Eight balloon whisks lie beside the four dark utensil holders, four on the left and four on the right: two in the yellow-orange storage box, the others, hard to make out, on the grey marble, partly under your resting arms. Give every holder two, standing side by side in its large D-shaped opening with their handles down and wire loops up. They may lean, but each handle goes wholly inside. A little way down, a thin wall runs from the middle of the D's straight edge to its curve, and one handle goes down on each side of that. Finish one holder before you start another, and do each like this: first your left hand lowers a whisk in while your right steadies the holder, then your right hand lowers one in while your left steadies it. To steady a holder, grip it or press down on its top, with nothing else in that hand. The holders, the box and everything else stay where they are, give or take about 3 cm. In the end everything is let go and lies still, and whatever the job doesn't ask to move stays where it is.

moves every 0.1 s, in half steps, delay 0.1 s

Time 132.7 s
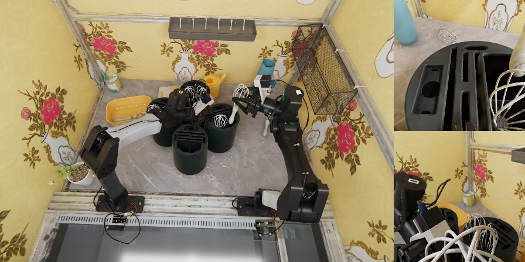C557 R534642383411502545545506589048 L516678387587540529531503405001

R500538500514504497490 L493548487487498513500
R502540500514504499490 L493548487487498513500
R502544500516504499490 L493548487487500513500
R502562500512504497490 L493548485487500513500
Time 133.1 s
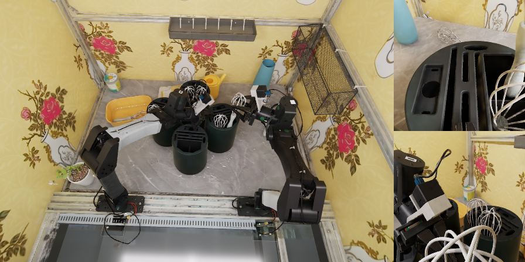C557 R534653382411501546546505589048 L516678387587540529531503405001

R500568502510504498490 L493548485487500513500
R501568506512504497490 L493548487487500513500
R502560508510504498490 L493548487487500513500
R504554507510504498490 L493548487487500513500
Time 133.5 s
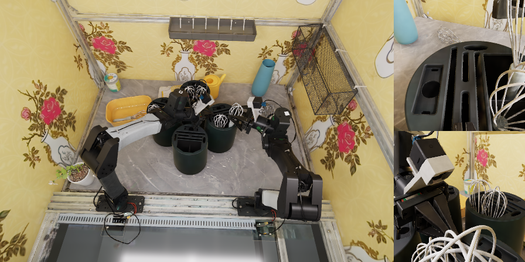C557 R533666380411502546546506589048 L516678387587540529531503405001

R503548505514504499490 L493548487487500513500
R503542505510504498490 L493548487487500513500
R503538505 L493548487487500513500
R505530505498504498514 L493548487487500513500
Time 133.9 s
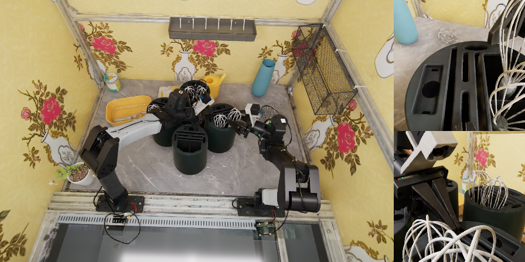C557 R533671380411499546546499589048 L516678387587540529531503405001

R505530505494504499505 L493548487487498513500
R504530507490502500500 L493548487487498513500
R504520509494502499500 L493548487487500513500
R504514507 L493548485487500513500
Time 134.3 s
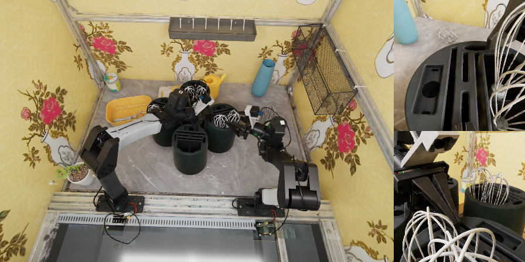C557 R533673380411499546546499589053 L516678387587540529531503405001

R504510507 L493548485487500513500
R504510507 L493548487487500513500
R504510507496502499513 L493548485487500513500
R504510507496502499513 L493548487487500513500
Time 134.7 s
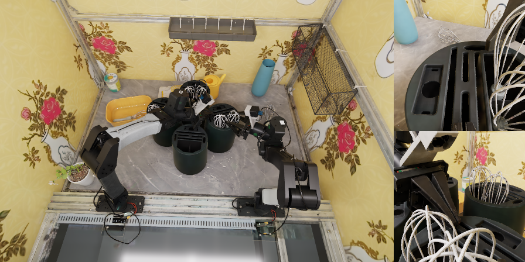C557 R533674380411499546546500589055 L516678387587540529531503405001

R504510507496502499508 L493548487487500513500
R504510507 L493548487487500513500
R504510507 L493548487487500513500
R504508507 L493548487487500513500
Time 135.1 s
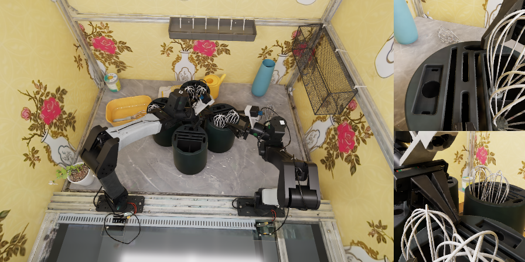C557 R533674380411499546546500589065 L516678387587540529531503405001

R509498504 L493530487487500513500
R513488501 L493514487487500513500
R527468492 L486482485488498513500
R541448483 L478454484490498510500
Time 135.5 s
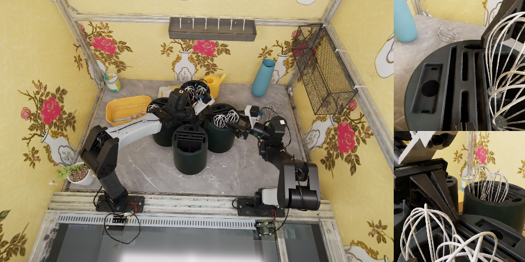C557 R533674380411500546546500589065 L516678387586541529531502405001

R541438474 L460436495492498510500
R530442469500498498500 L442416505498498509500
R517462474495494497500 L444410508
R511472475493494495500 L434402519511502502540
